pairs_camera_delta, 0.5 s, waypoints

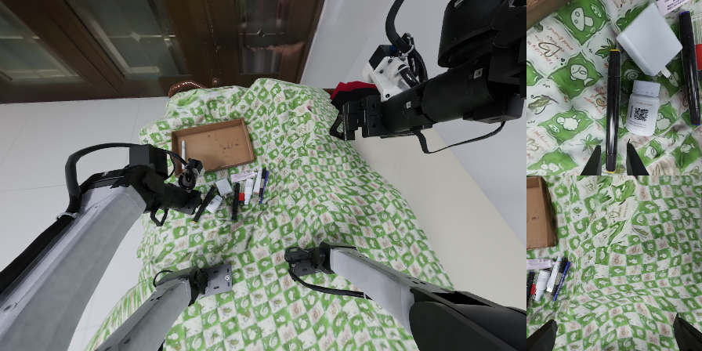R 200 -103 326, -14 -6 99, 98 -11 14, 92. L -216 83 476, 10 25 96, 96 23 -16, 18. Camera 568, 7 -40 -91

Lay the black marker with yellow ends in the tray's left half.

R: position x=+0 y=+0 z=+0 | L: position x=+1 y=+5 z=+16 rotation rx=+0.4 ry=+0.4 rz=+1.0 grip=-1
